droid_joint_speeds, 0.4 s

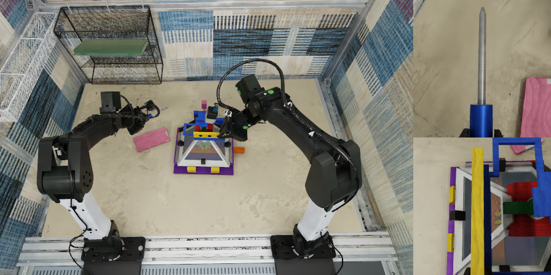R joints 25 103 90 -58 -33 -56, 329 -53 187, 1 61 -79, 100 -5 -2, 8. L joints 1 106 67 -11 24 59, 469 243 95, 58 -40 -71, -79 -48 -38, 16. Camera -102 -11 898, 51 1 -86, -1 -100 -2

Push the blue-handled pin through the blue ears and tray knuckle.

[0.00, 0.00, 0.00, 0.00, 0.00, 0.00, 1.00, -0.05, -0.10, 0.01, -0.06, 0.24, 0.58, 1.00]
